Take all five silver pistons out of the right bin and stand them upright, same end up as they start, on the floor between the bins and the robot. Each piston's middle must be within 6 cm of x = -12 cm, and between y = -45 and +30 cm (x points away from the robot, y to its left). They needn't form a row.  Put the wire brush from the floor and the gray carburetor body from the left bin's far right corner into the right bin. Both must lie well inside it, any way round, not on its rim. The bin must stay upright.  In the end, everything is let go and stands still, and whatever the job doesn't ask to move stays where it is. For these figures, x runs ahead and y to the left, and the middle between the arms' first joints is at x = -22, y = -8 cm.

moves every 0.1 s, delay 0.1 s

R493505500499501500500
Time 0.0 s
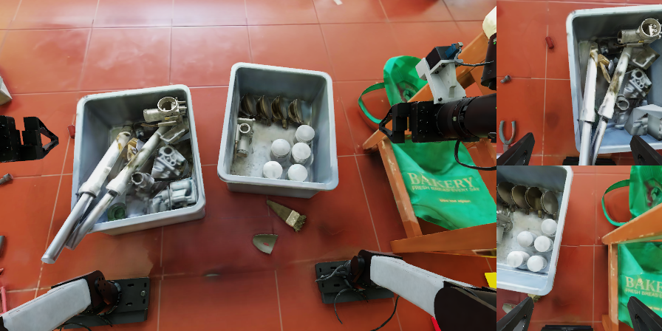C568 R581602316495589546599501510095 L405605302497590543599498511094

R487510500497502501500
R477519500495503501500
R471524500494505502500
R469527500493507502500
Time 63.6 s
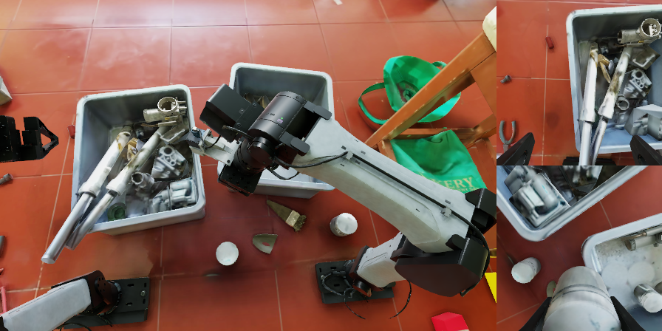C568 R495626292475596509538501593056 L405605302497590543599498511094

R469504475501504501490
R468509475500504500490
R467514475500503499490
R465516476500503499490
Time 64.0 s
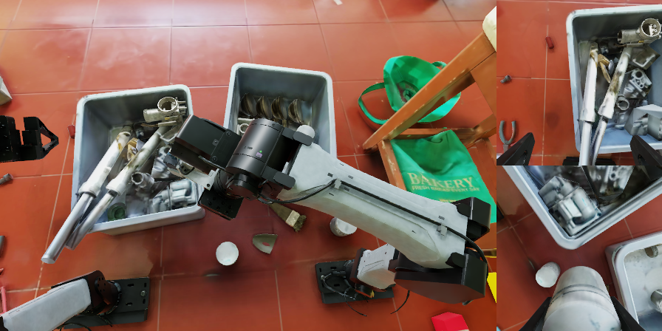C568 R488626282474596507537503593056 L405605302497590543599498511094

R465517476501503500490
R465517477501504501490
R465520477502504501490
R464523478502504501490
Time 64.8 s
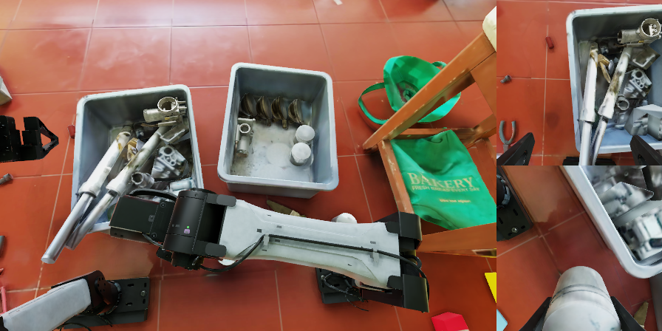C568 R471638263477597505536503593056 L405605302497590543599498511094

R471540486502503500490
R474545488502503500490
R477548490502502500490
R483554493502502498490
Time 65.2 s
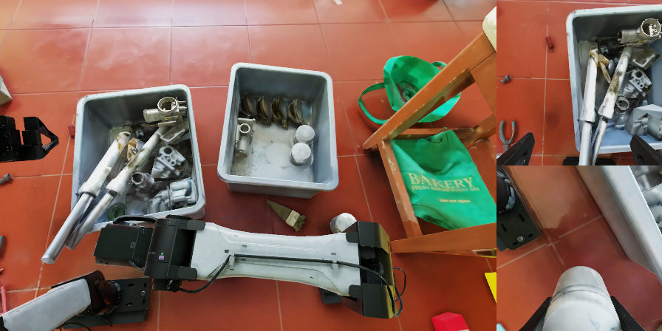C568 R465647257477597505537504593056 L405605302497590543599498511094

R487554496502502497490
R490551498502502498490
R492544500503502498490
R493532501503501499490
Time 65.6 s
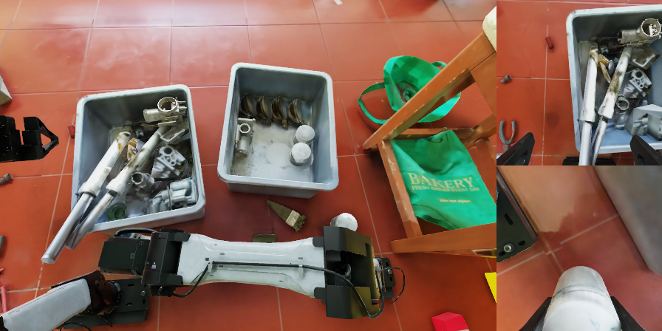C568 R463660255480598504537503593056 L405605302497590543599498511094

R493529501503501499490
R496529501
R499531502503501498490
R500531502502501497490
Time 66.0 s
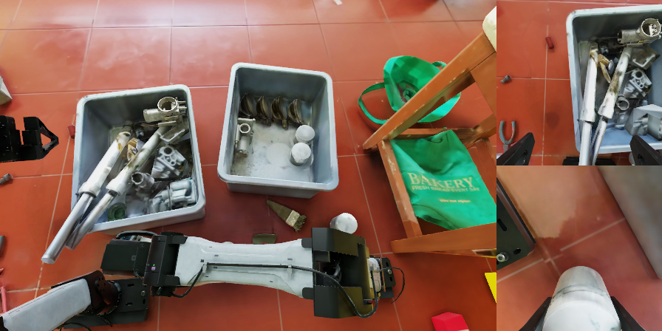C568 R461663255479598505538503593056 L405605302497590543599498511094

R500529502502501497490
R499527502502501497490
R500527502502501497490
R501528502502501497490
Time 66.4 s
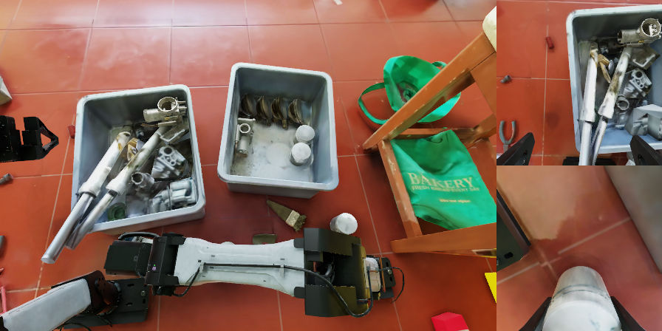C568 R461666255480598505538503593056 L405605302497590543599498511094

R502525502502501497490
R502523501502501497490
R502520502502501497490
R502519502502501497490
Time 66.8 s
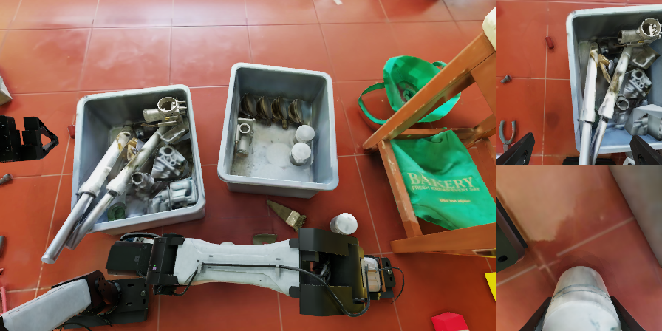C568 R461668255480598505538503593056 L405605302497590543599498511094

R502519501502500497490
R502519501502500497490
R503517501502500497490
R502510501
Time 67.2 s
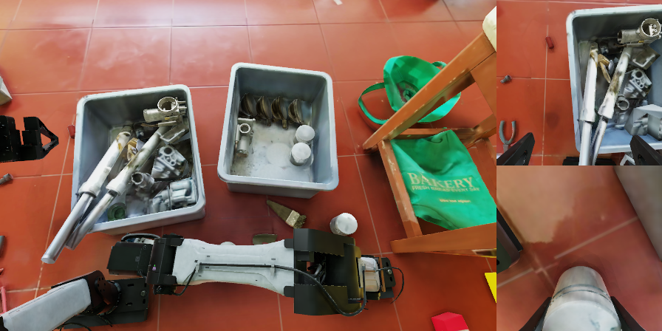C568 R462672255482598506538502593056 L405605302497590543599498511094

R500502501
hold
hold
hold
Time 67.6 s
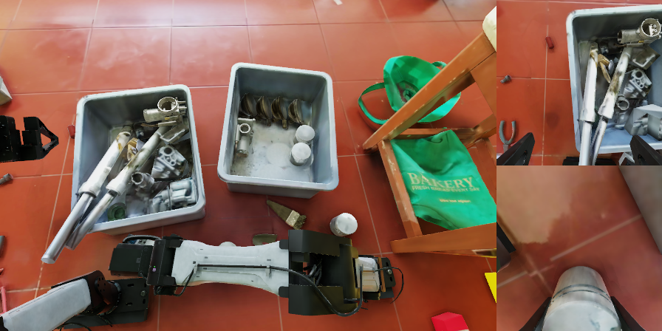C568 R461672255482598507538501593056 L405605302497590543599498511094

hold
R501501500500500500514
R501501500500500500514
R501501500500500500513
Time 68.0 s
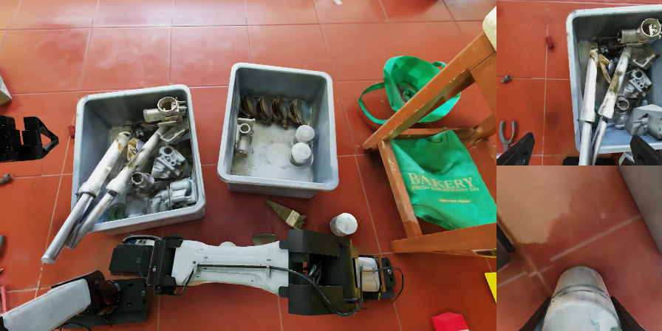C568 R461673255482598507538500593068 L405605302497590543599498511094

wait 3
R500498500
R500497500
R500472500
R500448500
R504426503501500502500
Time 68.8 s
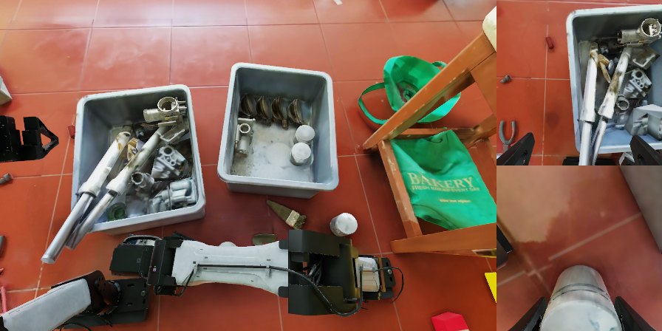C568 R462670255484598507538500593069 L405605302497590543599498511094

R510413505502500503500
R533423511506500504500
R550435517509500505500
R558459521510500505500
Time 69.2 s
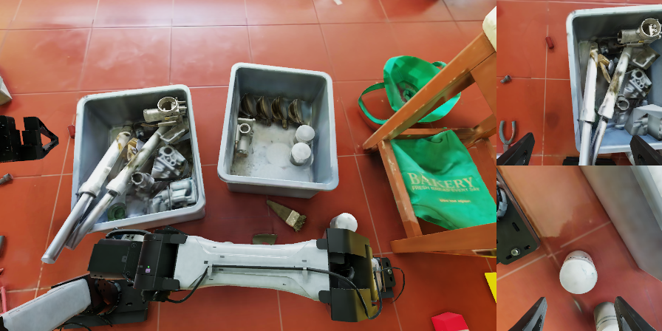C568 R469647257478597512538498592069 L405605302497590543599498511094

R552476521511500506500
R542487523511500507500
R535489523511500509500
R532486523511499511500
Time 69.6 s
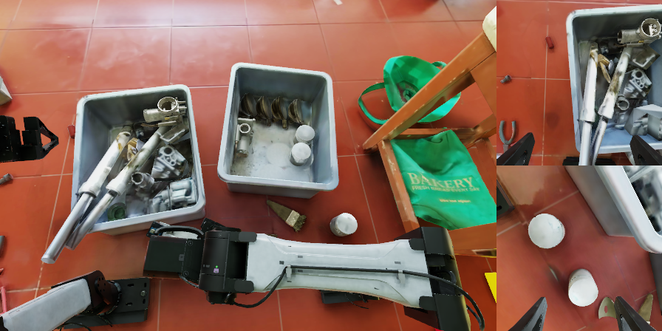C568 R486645261477595519539491592069 L405605302497590543599498511094

R531483522511499513500
R531482522512499513500
R531483522512500512500
R531485522511500511500
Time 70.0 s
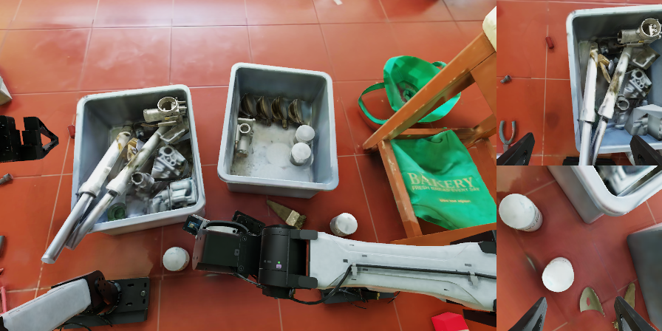C568 R499643267468591528541486590069 L405605302497590543599498511094

R532486522511500511500
R533487521511500511500
R533487520511500510500
R533487520511500510500
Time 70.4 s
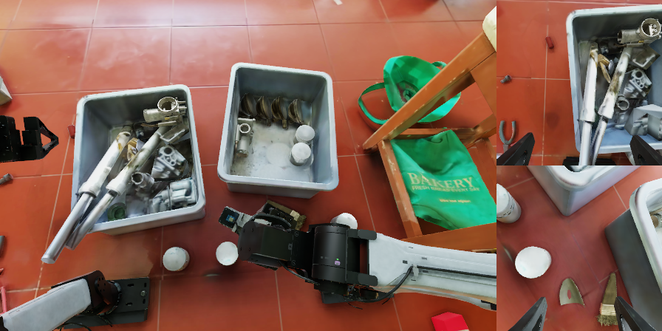C568 R514641273460584537544482588069 L405605302497590543599498511094

R534488521511500510500
R535489520511500509500
R534495518510499508500
R532501516509498507500
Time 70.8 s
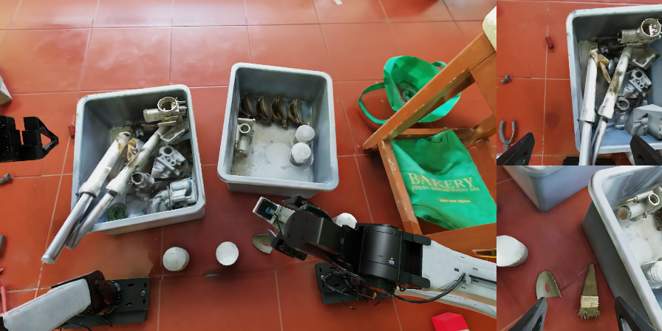C568 R526640279456577546550478584069 L405605302497590543599498511094

R531508514507498506500
R521518509505496504500
R510526504503494503500
R502529501501493502500
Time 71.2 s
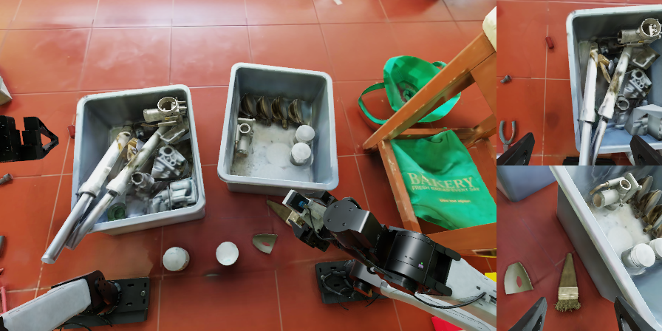C568 R538648283457574552554475580069 L405605302497590543599498511094

R497517501501493503500
R492509502502495505500
R489506502502495505500
R490508502502496504500
